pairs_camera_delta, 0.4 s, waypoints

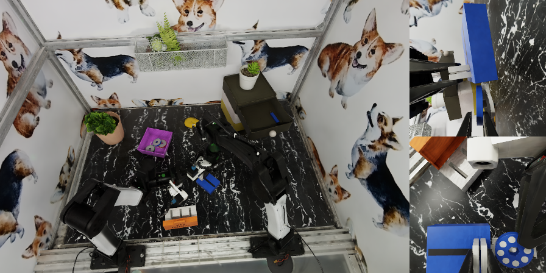R -5 155 889, -29 80 53, -75 -53 39, 14. L -63 153 918, 93 -14 34, -20 59 78, 13. Camera 954, -1 -56 -83

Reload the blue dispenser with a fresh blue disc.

R: rotation rx=-0.1 ry=-0.1 rz=+0.1 grip=-14 | L: position x=-3 y=+5 z=-2 rotation rx=-0.6 ry=+0.1 rz=+1.1 grip=-1
